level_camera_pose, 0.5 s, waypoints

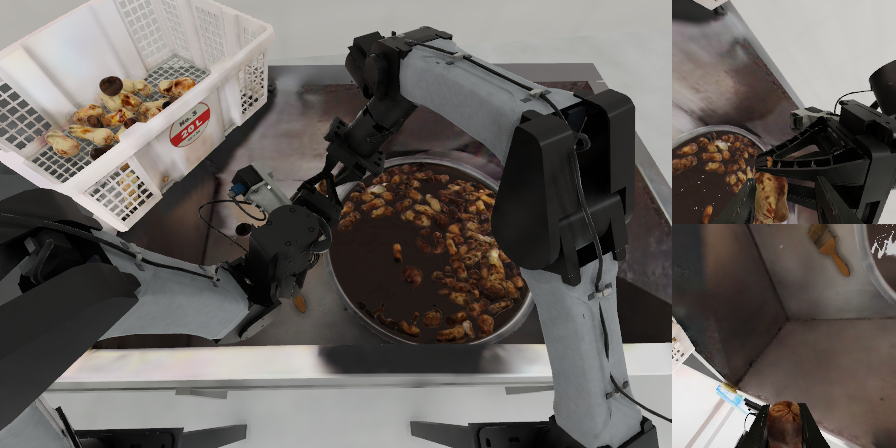R -8 492 344, -56 80 -22, 81 47 -36, 19. L -20 466 318, 24 22 95, 53 -85 6, 42. Camera 552, 1 88 47, 100 -1 0
R498623336444580478581547464019 L495617330524522595553415506042

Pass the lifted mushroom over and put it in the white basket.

R498623336444580478581547464018 L496621330526525593555417506031
